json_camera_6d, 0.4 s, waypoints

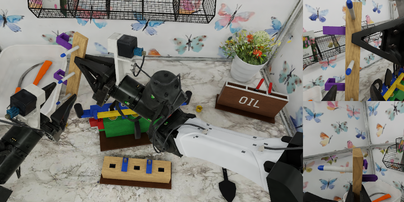R -142 -82 472, -84 -55 -4, 37 -62 69, 10. L -195 -14 494, 47 -77 44, 85 52 -1, 49. Camera 698, 6 -59 -80
{"right": {"position": [-0.142, -0.082, 0.472], "rotation": [0.407, -0.564, -0.719, 0.370, -0.617, 0.694], "gripper": 0.010}, "left": {"position": [-0.195, -0.014, 0.494], "rotation": [0.221, -0.380, -0.898, 0.854, 0.520, -0.009], "gripper": 0.049}}

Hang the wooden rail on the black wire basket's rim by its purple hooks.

{"right": {"position": [-0.142, -0.083, 0.470], "rotation": [0.408, -0.561, -0.720, 0.368, -0.621, 0.693], "gripper": 0.000}, "left": {"position": [-0.192, -0.022, 0.490], "rotation": [0.242, -0.402, -0.883, 0.862, 0.507, 0.005], "gripper": 0.048}}
